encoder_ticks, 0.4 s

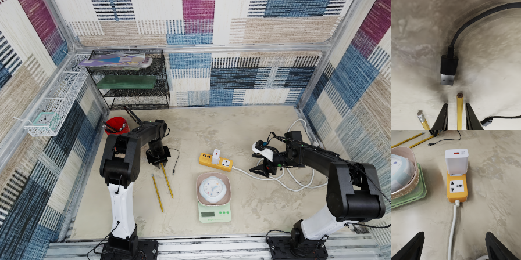R joints -3 90 48 -28 -51 -63, 311 -194 97, 25 76 -60, 94 -35 -4, 75. L joints -12 121 85 -59 3 -32, 357 220 18, -11 -4 -99, 34 -94 0, 21. Camera -140 62 875, 64 -1 -77, -3 -100 -1
2013,3076,2592,1731,1473,1334,75,1910,3420,3014,1373,2087,1684,21

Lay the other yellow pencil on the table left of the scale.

2013,3076,2592,1731,1473,1334,76,1909,3417,3021,1357,2084,1683,23
